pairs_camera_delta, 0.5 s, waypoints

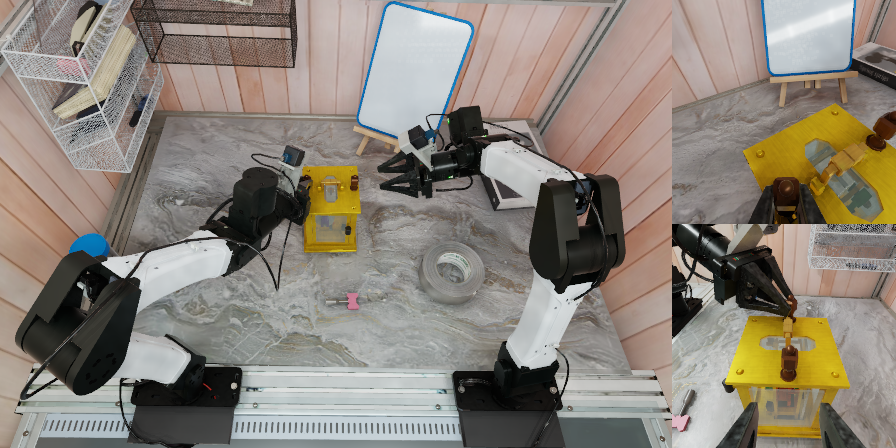R 98 -96 820, -97 16 17, -5 -86 51, 37. L -63 -85 823, 45 -50 74, 87 44 -23, 14. Camera 839, 2 -54 -84

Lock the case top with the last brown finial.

R: position x=+0 y=-1 z=+0 rotation rx=-0.3 ry=-0.1 rz=-0.2 grip=+1 | L: position x=-6 y=+3 z=-2 rotation rx=+0.0 ry=-14.1 rz=-25.8 grip=-14
